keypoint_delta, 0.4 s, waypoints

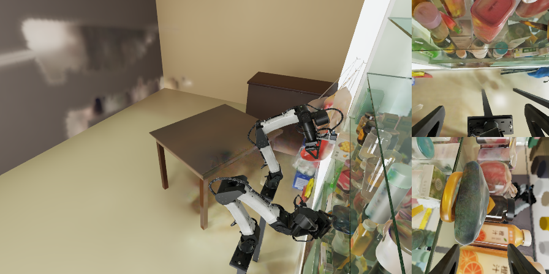R 530 835 629, 94 16 30, 16 -99 4, 54. L 592 734 990, 42 87 -25, -48 -2 -88, 94. Camera 1160, 0 54 84, 100 0 0

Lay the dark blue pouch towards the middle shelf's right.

R524517507502494498500503496
